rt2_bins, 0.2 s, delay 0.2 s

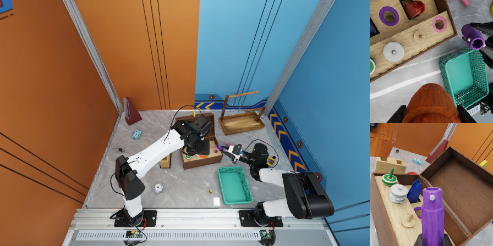R 302 -140 158, 47 88 -10, 81 -38 44, 19. L 247 -26 220, 13 -38 -91, -23 -91 35, 51. Camera -127 59 879, 65 1 -76, 0 -100 -1

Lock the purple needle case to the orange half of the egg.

0 128 128 128 128 128 128 255 133 121 141 112 154 179 218
